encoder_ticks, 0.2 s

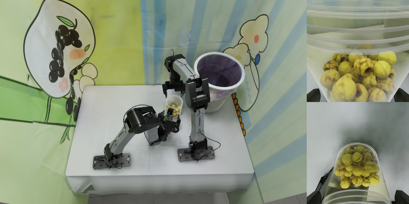R joints 13 116 101 -88 -3 13, 326 -146 119, -21 0 -98, 0 -100 0, 90. L joints -70 125 36 71 -44 -13, 251 -126 32, 88 -41 -22, -42 -91 1, 90. Camera -336 36 1052, 56 -5 -83, -9 -100 0
2196,3365,3201,1052,2019,2197,90,1248,3467,2454,2853,1549,1896,90

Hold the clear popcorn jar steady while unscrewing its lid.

2197,3368,3196,1054,2017,2195,90,1251,3474,2478,2848,1544,1899,91
